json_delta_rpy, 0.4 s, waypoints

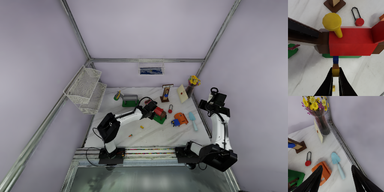R 291 -442 264, 63 -31 -71, -44 -90 0, 66. L 298 -18 116, 43 -31 -85, -60 -80 0, 14. Camera -125 63 892, 63 -2 -77, -1 -100 1

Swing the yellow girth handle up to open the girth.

{"right": {"position": {"x": 0.1, "y": 0.0, "z": 0.3}, "rotation": {"roll": -0.1, "pitch": -0.1, "yaw": 0.0}}, "left": {"position": {"x": -1.8, "y": 0.9, "z": -8.9}, "rotation": {"roll": 1.1, "pitch": 1.7, "yaw": 0.6}, "grip": 0.00}}
